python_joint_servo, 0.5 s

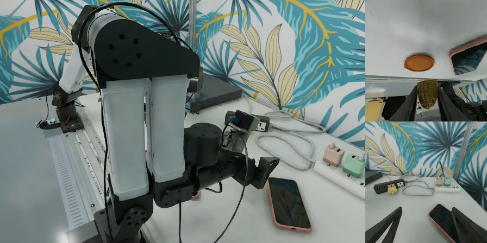R joints -8 91 1 88 -10 -1, 324 -325 116, 100 2 -7, 2 -100 1, 93. L joints -55 126 106 -71 26 -76, 183 -84 75, -38 -24 -89, 38 -92 9, 34. Camera -59 -598 432, 48 74 -48, 84 -54 0
right.servo_j([-0.147, 1.591, 0.010, 1.535, -0.172, -0.026])
right.gripper.move(0.093)
left.servo_j([-0.962, 2.201, 1.850, -1.233, 0.454, -1.320])
left.gripper.move(0.034)

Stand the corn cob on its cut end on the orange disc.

left.servo_j([-0.978, 2.235, 1.847, -1.277, 0.499, -1.362])
left.gripper.move(0.029)
